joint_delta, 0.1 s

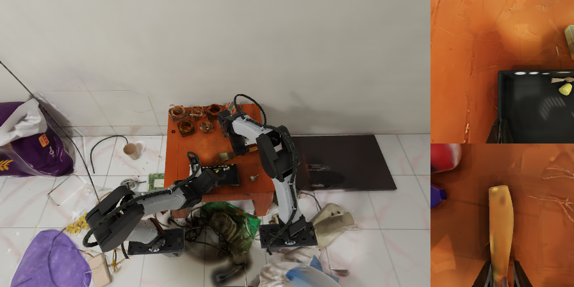R joints 26 123 90 -60 13 105, 363 -112 19, 4 -23 -97, -98 -21 1, 23. L joints -53 78 28 -11 -30 -47, 232 84 30, 64 -3 -77, 2 -100 5, 3. Camera -145 10 949, 51 0 -86, -4 -100 -2

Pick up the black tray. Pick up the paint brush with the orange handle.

R501506498494495504477 L498500503498520506497
